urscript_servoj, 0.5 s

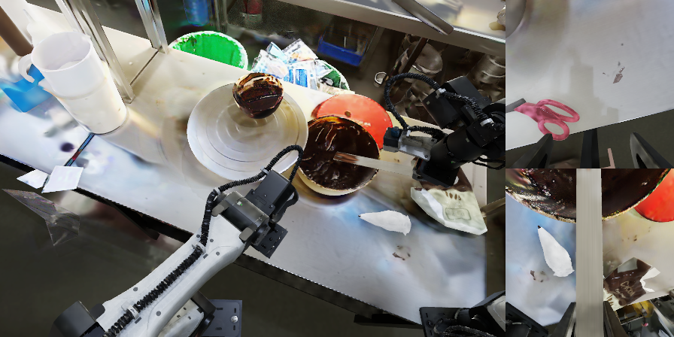R joints 26 96 93 -80 5 -36, 298 -181 190, 15 -3 -99, 87 -48 15, 25. L joints -38 68 47 -54 -1 -2, 185 170 95, 21 -14 -97, -58 -81 -1, 71. Camera 3 190 745, 46 0 -89, 2 -100 1
servoj([0.4587, 1.6753, 1.6248, -1.4005, 0.0952, -0.6205]) # right
rq_move(188) # right
servoj([-0.6669, 1.1849, 0.8119, -0.9434, -0.0252, -0.0374]) # left
rq_move(62) # left

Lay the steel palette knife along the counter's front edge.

servoj([0.5326, 1.0967, 0.9558, -0.8952, -0.3039, -0.6480]) # right
rq_move(231) # right
rq_move(64) # left
